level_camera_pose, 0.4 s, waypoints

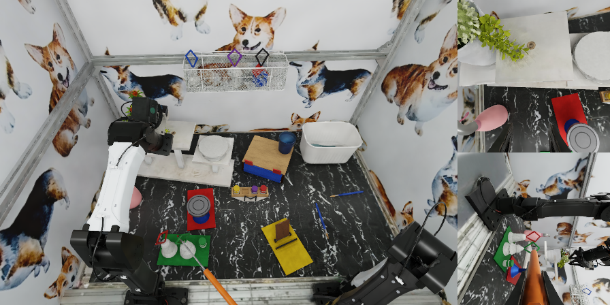R 29 706 63, -94 13 30, -8 -99 15, 16. L -230 569 522, -3 80 60, 98 14 -13, 36. Camera 884, -1 76 65, 100 1 0
R507676266406513530492401515016 L442642380497580560598514487036

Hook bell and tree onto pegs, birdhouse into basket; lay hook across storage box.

R508680267406515531489401513000 L442642381497580560598514487036
